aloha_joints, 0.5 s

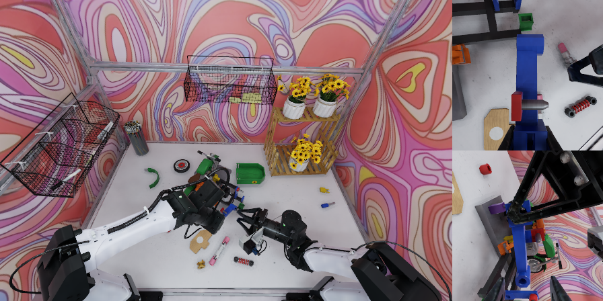R joints 33 77 13 53 -30 -81, 239 -52 139, 45 88 -15, 29 2 96, 39. L joints -50 84 65 -44 3 -14, 224 29 135, 25 -38 -89, -62 -77 16, 24. Camera -90 15 818, 70 -1 -72, 0 -100 2
[-0.874, 1.468, 1.136, -0.761, 0.056, -0.236, 0.26, 0.570, 1.337, 0.231, 0.927, -0.523, -1.411, 0.42]

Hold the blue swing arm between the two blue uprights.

[-0.967, 1.623, 1.077, -0.416, -0.233, -0.367, 0.00, 0.551, 1.139, 0.207, 0.648, -0.350, -1.131, 0.43]
